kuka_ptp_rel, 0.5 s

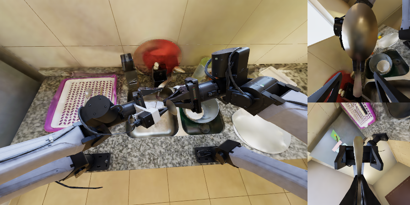R joints 26 66 53 -26 -69 98, 173 -46 288, -16 96 -22, -68 -27 -68, 8. L joints -53 72 28 47 20 40, 195 -33 263, 30 -95 3, -70 -25 -67, 73. Camera 49 12 562, 42 -5 -91, -5 -100 3

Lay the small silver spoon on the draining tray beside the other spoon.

R: PTP_REL {A1 0.06, A2 0.91, A3 -1.32, A4 -2.08, A5 2.07, A6 -0.04}
R: GRIP(0.0)
L: PTP_REL {A1 0.00, A2 1.62, A3 -1.57, A4 -4.34, A5 -0.04, A6 -0.18}
L: GRIP(74.1)
